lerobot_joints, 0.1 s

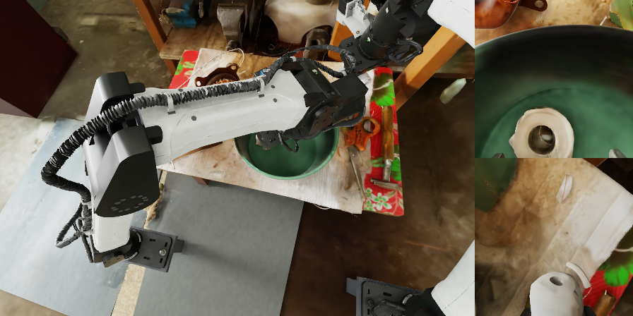R joints 22 122 117 -66 6 -10, 458 -139 473, 33 3 -94, 50 -85 15, 31. L joints -53 127 105 -67 -32 -91, 331 19 403, 43 30 -85, 61 -79 3, 67. Camera 56 -1 877, 34 17 -92, 20 -97 -10
{"right_j1.pos": 22.4, "right_j2.pos": 122.1, "right_j3.pos": 116.8, "right_j4.pos": -65.6, "right_j5.pos": 5.5, "right_j6.pos": -10.2, "right_grip.pos": 33, "left_j1.pos": -52.7, "left_j2.pos": 126.6, "left_j3.pos": 105.2, "left_j4.pos": -67.2, "left_j5.pos": -31.9, "left_j6.pos": -90.8, "left_grip.pos": 71}

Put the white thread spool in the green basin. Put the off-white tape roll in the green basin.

{"right_j1.pos": 24.4, "right_j2.pos": 120.0, "right_j3.pos": 113.3, "right_j4.pos": -63.8, "right_j5.pos": 6.5, "right_j6.pos": -10.7, "right_grip.pos": 0, "left_j1.pos": -51.8, "left_j2.pos": 118.2, "left_j3.pos": 104.6, "left_j4.pos": -73.8, "left_j5.pos": -31.9, "left_j6.pos": -89.8, "left_grip.pos": 71}
